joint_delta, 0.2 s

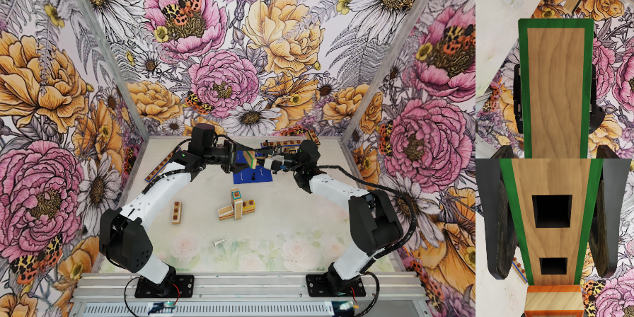R joints 20 98 61 42 -60 -50, 374 -17 288, 18 98 4, 56 -14 82, 30. L joints -25 90 82 -20 47 -99, 343 7 315, 23 -92 -31, 56 -14 82, 55. Camera -124 54 866, 64 -1 -77, -1 -100 1

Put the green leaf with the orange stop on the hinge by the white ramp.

R500500500500500500470 L500500501498500500501
